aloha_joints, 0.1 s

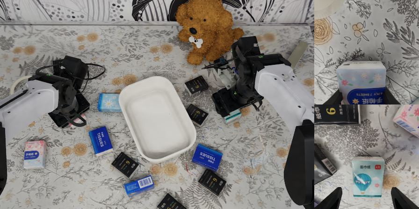R joints 8 121 93 -54 -2 -18, 426 -233 52, 14 7 -99, 44 -90 0, 75. L joints -15 119 80 -43 -11 -56, 405 230 14, 19 17 -97, 67 -75 0, 44. Camera 52 -39 808, 44 2 -90, 2 -100 -1
[-0.264, 2.079, 1.405, -0.757, -0.188, -0.984, 0.48, 0.145, 2.107, 1.619, -0.946, -0.043, -0.306, 0.83]

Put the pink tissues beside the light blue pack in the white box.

[-0.268, 2.068, 1.429, -0.799, -0.178, -0.998, 0.32, 0.145, 2.107, 1.619, -0.946, -0.043, -0.306, 0.82]
